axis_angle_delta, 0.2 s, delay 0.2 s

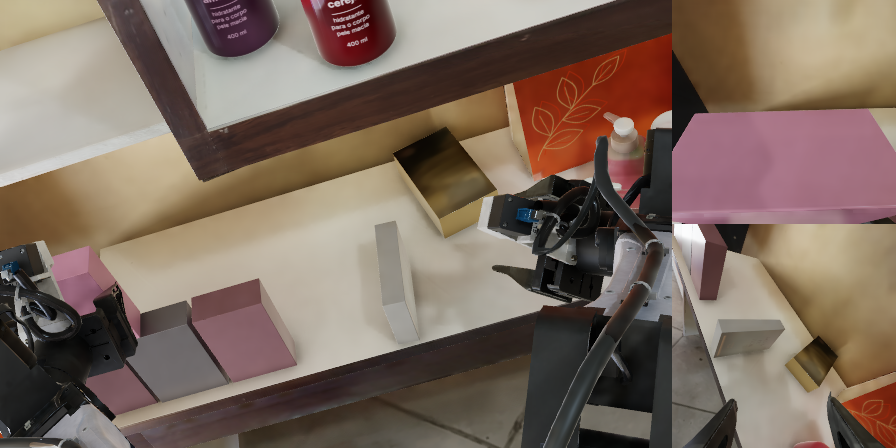R 280 -132 150, 60 73 -33, 77 -41 49, 63. L 285 306 186, 94 7 -34, 8 -100 0, 69. Camera -298 -117 850, 67 16 -73, -6 -96 -27

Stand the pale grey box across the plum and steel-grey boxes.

right position: 0.0 0.0 0.0; rotation: 0.61 0.72 -0.33 0.2; gripper: 6.3
left gripper: 9.1
